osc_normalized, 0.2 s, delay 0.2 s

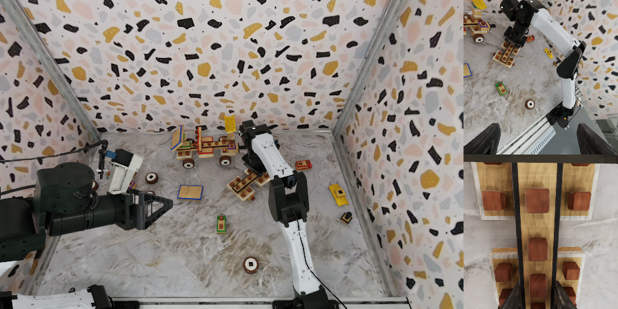R 477 -186 68, 10 -10 -99, -75 -67 -1, 31. L 155 67 421, 46 -71 -53, -48 -70 52, 77. Camera -118 -107 907, 63 2 -77, 0 -100 -3

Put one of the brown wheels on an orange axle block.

[0.022, 0.060, 0.380, 0.163, -0.286, 0.012, 1.00, 0.314, 0.118, -0.168, 0.174, 0.097, 0.194, -0.66]
